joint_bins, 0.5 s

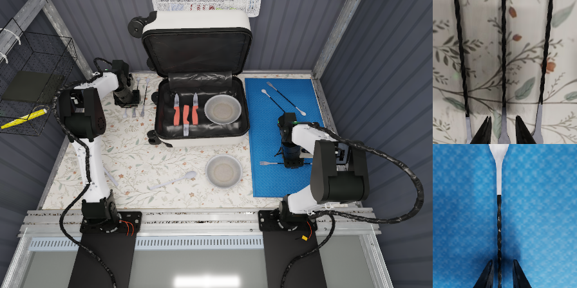R joints 0 83 40 -46 20 91, 216 -361 24, 3 -34 -94, -100 2 -4, 21. L joints 1 133 104 -45 -1 -3, 513 315 21, 29 2 -96, 7 -100 0, 26. Camera -179 -47 827, 52 -1 -86, -1 -100 1

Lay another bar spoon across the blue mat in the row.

121 140 165 115 122 69 58 128 128 128 129 128 128 70
